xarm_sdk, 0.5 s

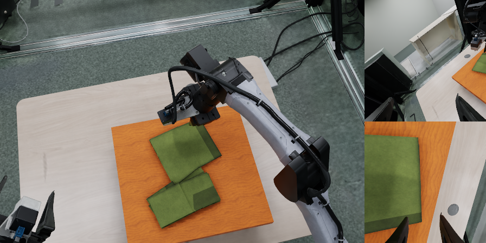R 449 -46 154, 16 32 -93, 95 22 24, 38. L 246 299 385, 92 -38 -12, -38 -77 -51, 80. Camera -11 72 1064, 44 -10 -89, -21 -98 0
right.set_servo_cartesian([449.3, -46.1, 154.2, 165.6, -15.5, 107.0])
right.set_gripper_position(353)
left.set_servo_cartesian([245.8, 299.3, 384.6, -103.4, -58.1, -100.9])
left.set_gripper_position(739)

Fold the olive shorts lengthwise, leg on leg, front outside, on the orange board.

right.set_servo_cartesian([446.5, -47.4, 140.9, 165.6, -15.1, 107.5])
right.set_gripper_position(367)
left.set_servo_cartesian([245.9, 299.3, 384.5, -103.4, -58.1, -100.8])
left.set_gripper_position(732)
